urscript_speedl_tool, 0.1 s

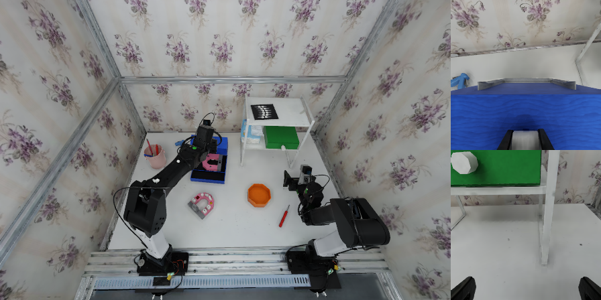R 358 768 487, -2 18 98, 100 4 2, 93. L -75 664 593, 7 59 80, 100 2 -10, 21. Camera 882, 1 77 63, 100 -1 0

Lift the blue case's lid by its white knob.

speedl(in_tool([0.000, 0.000, 0.000, 0.00, 0.00, 0.00]), a=5) # right
rq_move(0) # right
speedl(in_tool([0.100, -0.002, 0.087, 0.00, 0.11, 0.00]), a=5) # left
rq_move(217) # left
